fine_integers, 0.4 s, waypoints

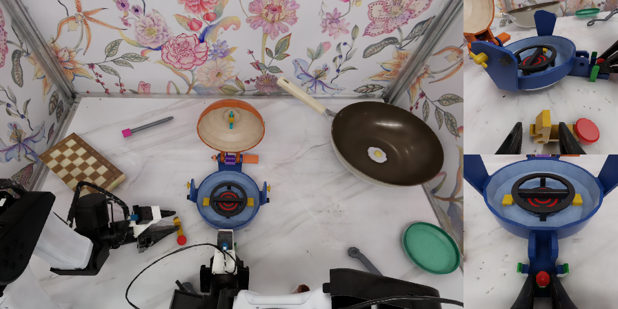R 198 12 26, 85 -2 -53, -2 -100 0, 18. L 272 149 32, 34 -90 -26, -94 -31 -15, 39. Camera 8 8 696, 58 -1 -81, 0 -100 1
19786,1201,2626,27383,-327,15133,1815,27180,14905,3161,16270,-13328,13902,3865

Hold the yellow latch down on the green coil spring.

19706,1135,3549,27091,-438,15475,1806,26875,15629,4382,15976,-13469,14088,3960
